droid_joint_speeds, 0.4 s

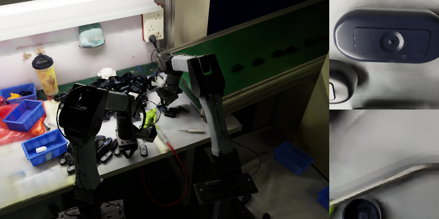R joints 10 127 100 -53 -10 -15, 455 -127 29, 14 20 -97, 43 -90 -12, 17. L joints -33 99 58 -50 -1 57, 237 76 20, 0 2 -100, -100 1 0, 56. Camera -576 127 935, 73 -18 -66, -24 -97 0

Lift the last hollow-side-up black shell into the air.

[0.00, 0.01, -0.03, 0.03, 0.04, 0.02, 0.82, 0.00, 0.02, -0.02, 0.04, 0.00, 0.00, 0.43]
